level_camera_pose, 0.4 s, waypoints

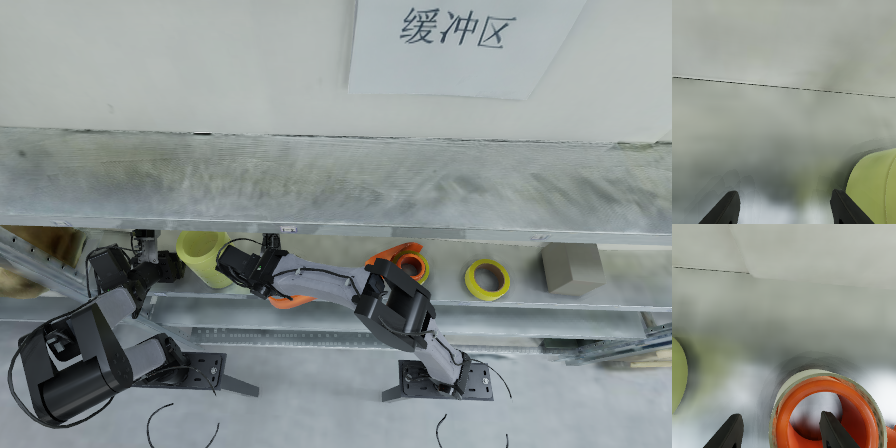R -137 823 335, -4 82 56, 100 1 5, 52. L -403 847 368, 22 61 76, 97 -22 -10, 60. Camera 893, 1 88 48, 100 -2 0
R466706334496582556600501505052 L399712342522561576597478490060

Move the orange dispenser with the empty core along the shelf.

R466715334497585553600500507051 L399712342522561576597478490059
